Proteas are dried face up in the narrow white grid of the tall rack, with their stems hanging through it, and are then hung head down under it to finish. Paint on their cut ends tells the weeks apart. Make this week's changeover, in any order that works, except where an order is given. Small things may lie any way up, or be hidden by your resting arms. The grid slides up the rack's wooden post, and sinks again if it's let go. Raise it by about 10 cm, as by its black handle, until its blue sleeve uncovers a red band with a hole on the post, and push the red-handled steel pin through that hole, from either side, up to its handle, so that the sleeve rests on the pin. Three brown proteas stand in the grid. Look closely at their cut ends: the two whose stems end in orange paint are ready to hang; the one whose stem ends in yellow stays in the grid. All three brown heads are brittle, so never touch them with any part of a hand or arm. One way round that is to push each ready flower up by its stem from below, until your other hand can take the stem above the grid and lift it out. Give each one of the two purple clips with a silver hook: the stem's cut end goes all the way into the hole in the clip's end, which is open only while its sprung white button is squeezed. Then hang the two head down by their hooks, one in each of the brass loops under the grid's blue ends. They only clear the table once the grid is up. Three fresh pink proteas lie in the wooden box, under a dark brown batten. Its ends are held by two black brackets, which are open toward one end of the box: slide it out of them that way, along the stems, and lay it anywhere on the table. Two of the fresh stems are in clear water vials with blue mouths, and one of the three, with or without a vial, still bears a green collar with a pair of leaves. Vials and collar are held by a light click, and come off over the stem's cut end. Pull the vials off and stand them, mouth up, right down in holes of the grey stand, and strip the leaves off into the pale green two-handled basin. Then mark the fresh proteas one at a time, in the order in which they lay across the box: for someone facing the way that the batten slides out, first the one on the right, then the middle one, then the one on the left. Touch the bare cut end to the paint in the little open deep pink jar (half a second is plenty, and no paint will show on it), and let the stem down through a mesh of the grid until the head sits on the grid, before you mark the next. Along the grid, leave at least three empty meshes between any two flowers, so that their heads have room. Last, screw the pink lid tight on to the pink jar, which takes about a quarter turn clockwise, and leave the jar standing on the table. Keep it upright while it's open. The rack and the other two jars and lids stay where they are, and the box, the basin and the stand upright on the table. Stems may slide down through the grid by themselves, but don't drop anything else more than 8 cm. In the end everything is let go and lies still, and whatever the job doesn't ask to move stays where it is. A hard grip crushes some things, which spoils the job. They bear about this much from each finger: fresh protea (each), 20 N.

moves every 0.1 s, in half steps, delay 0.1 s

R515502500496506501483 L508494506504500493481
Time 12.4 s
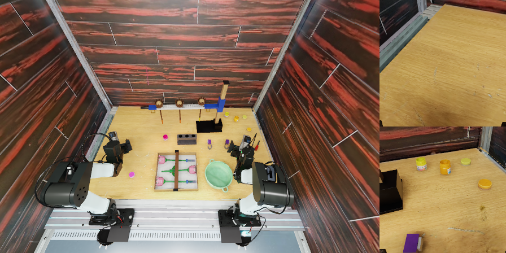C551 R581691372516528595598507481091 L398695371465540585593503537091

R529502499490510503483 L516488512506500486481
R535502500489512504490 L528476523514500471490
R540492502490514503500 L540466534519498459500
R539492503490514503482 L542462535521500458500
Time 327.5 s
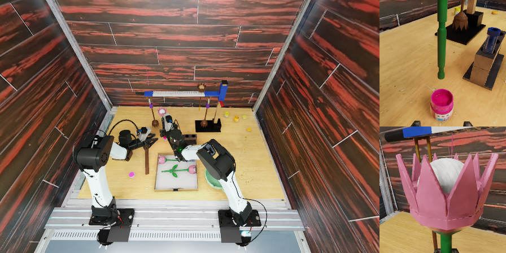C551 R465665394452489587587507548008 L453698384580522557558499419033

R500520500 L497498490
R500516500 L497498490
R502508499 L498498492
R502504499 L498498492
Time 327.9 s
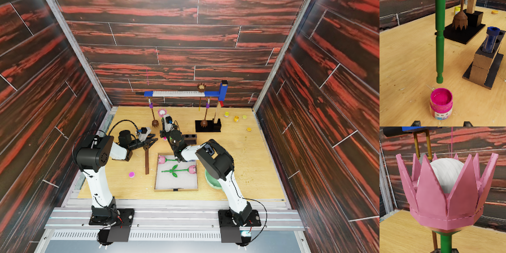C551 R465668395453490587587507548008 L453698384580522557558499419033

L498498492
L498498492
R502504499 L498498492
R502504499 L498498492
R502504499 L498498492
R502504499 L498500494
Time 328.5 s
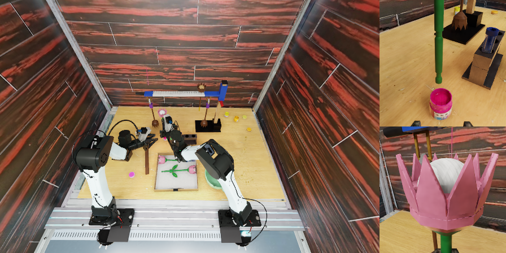C551 R465667395453489587587507548008 L453698384580522557558499419033

R502504499 L498502494
R502504499 L496500495
R502504499 L496500495
L498500494
L498500494
L498500494
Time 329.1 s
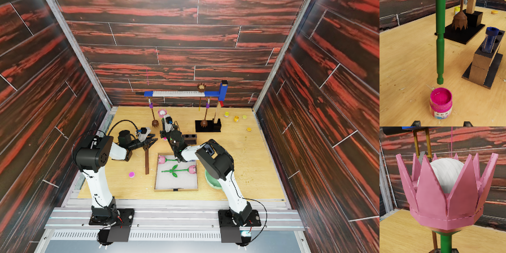C551 R465668394453490587587507548008 L453698384580522556558499419033

L498500494
L498500494
R502504501 L499500496
R506510505
R506514506
R504512507
R502518506
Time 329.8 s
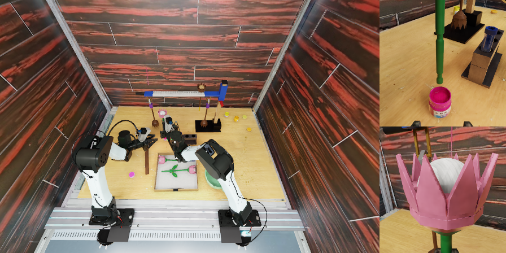C551 R465669394453490587587507548008 L453698383580522556558499418033

R504518507
R504514507
R506510506
R506506506
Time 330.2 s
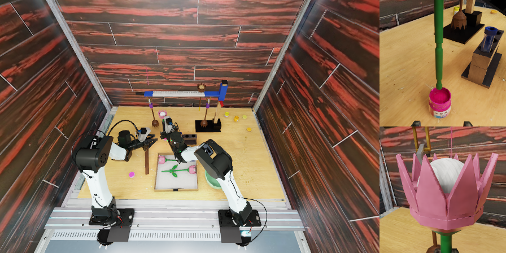C551 R465671394453490587587507548008 L453698383580522556558499418033

R506504506
R504504505
R504504505
R504506505
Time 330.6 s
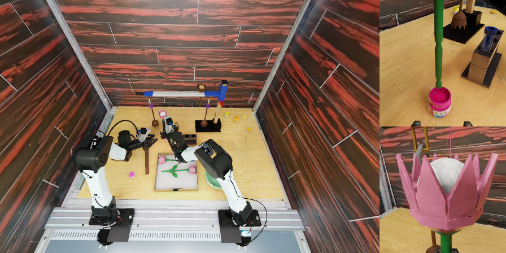C551 R466671395453490588587507548008 L453698383580522556558499418033

R501506504
R501506504
R501506502
R501504502
R501504502
R501504502
R501504504
R501504502
R501504502
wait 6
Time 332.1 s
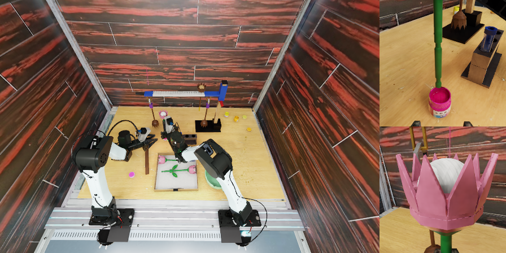C551 R466671395453490587587507548008 L453698383580522556558499418033

R500506500
R500512500498500499500
R500518500
R499520498
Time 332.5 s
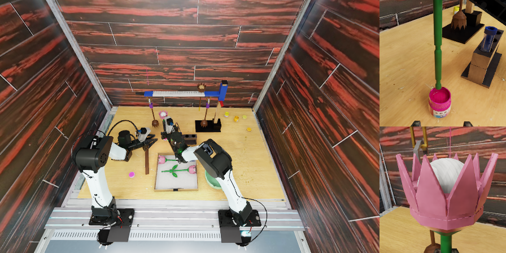C551 R466673395452490587587507548008 L453698383580522556558499418033

R499520498497500497500
R498518499
R498516499
R498512499
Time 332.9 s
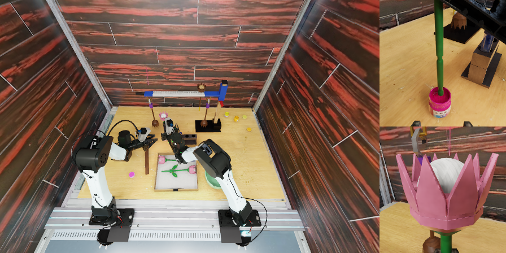C551 R466676395452492588587507548008 L453698383580522556558499418033

R498512499498500499500
R498512499
R498510501
R498516501497500497500
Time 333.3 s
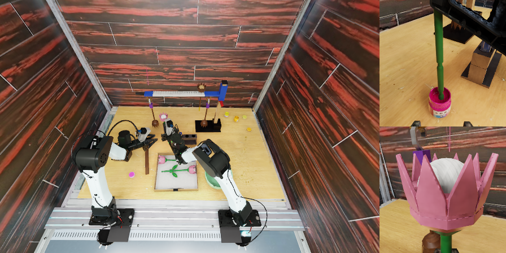C551 R466678395452493588587507548008 L453698383580522556558499418033

R498518501
R498518501496502495500
R496524501496502495500
R497530503494502494500
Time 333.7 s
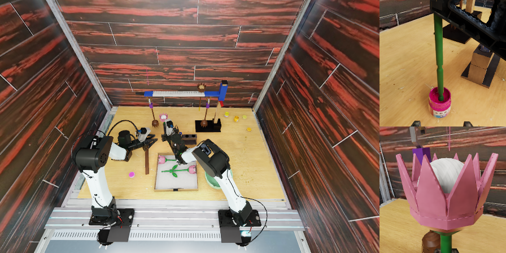C551 R466678395452493588587507548008 L453698383580522556558499418033

R497532503494502494500
R500500500500500500500
hold
hold
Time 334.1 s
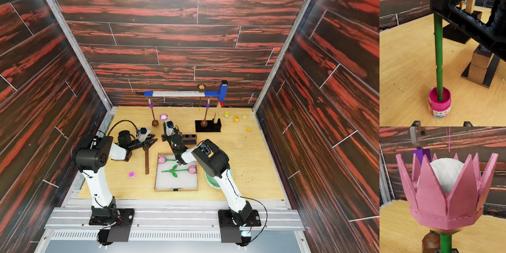C551 R466678395452492587587507548008 L453698383580522556558499418033

hold
R501462498506500505500
R508390491515500514500
R513352488520500519500
R511358488520500519500
R510384491515500516500
R506432494509500510500
